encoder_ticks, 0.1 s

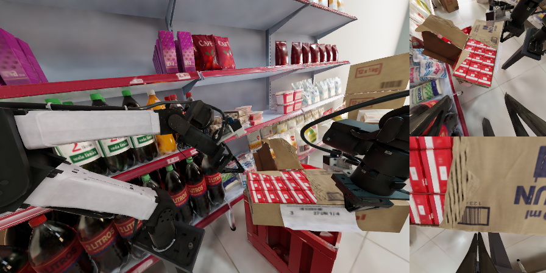R joints 34 71 37 -45 1 22, 180 -181 458, 17 10 -98, 21 -98 -7, 0. L joints -32 51 41 -38 23 24, 184 106 581, 31 -66 -69, -90 -43 1, 91. Camera -152 44 789, 87 39 -30, 35 -92 -18
2431,2852,2467,1534,2057,2298,0,1681,2632,2510,1617,2314,2316,91

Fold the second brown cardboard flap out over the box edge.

2419,2885,2472,1558,2065,2287,0,1681,2632,2510,1617,2314,2316,92
